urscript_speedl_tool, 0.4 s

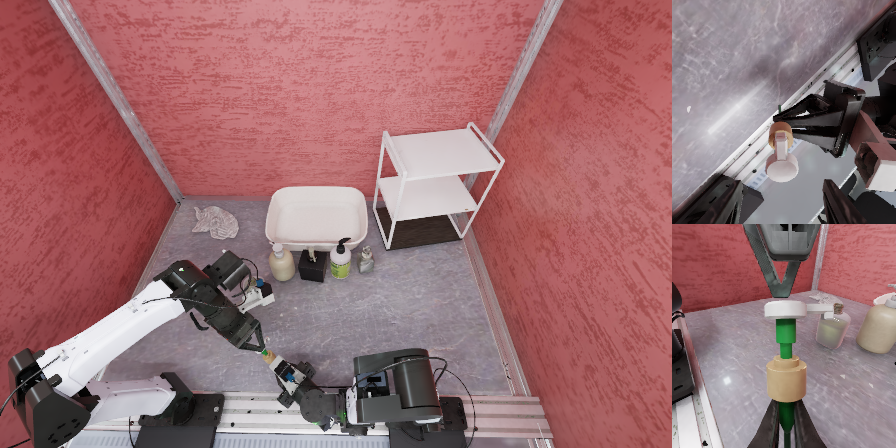R -155 796 204, -76 14 64, 63 -7 77, 10. L -198 712 230, 44 86 -25, 70 -50 -50, 57. Camera 898, 0 77 64, 100 0 0

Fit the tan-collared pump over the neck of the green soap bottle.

speedl(in_tool([0.000, -0.001, 0.000, 0.01, 0.00, 0.00]), a=5) # right
rq_move(242) # right
speedl(in_tool([0.011, -0.002, 0.082, 0.05, 0.04, -0.01]), a=5) # left
rq_move(98) # left
